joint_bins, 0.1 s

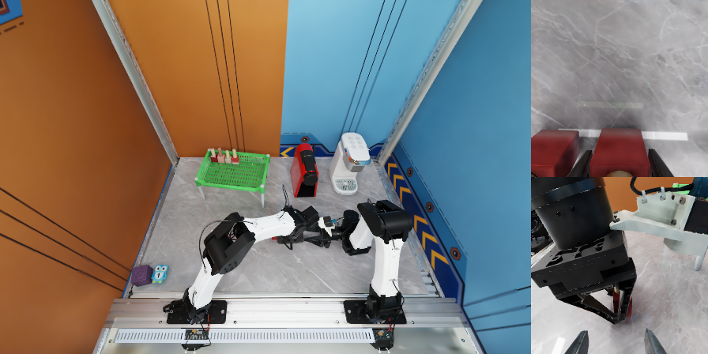R joints 9 124 29 76 -80 -19, 270 -97 50, 1 100 -6, 100 -1 -2, 42. L joints -56 120 87 -49 -13 -56, 267 -21 23, 26 3 -96, 1 -100 -3, 42. Camera -124 66 892, 64 0 -77, 0 -100 -1

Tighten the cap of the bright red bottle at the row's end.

128 128 128 128 128 128 112 128 125 136 117 128 128 109
